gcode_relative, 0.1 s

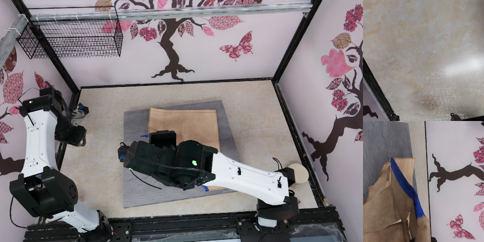R 206 59 374, 80 21 -56, 58 -5 81, 12. L 302 385 206, 8 2 -100, -35 -94 -4, 44. Camera -97 3 922, 54 -2 -84, -6 -100 -1

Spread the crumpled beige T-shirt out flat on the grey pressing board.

T1 G91 G1 X-3.3 Y3.9 Z-8.1 A-0.1 B1.2 C0.1 S0.0
T2 G91 G1 X0.0 Y0.0 Z0.0 A0.0 B0.0 C0.0 S44.9
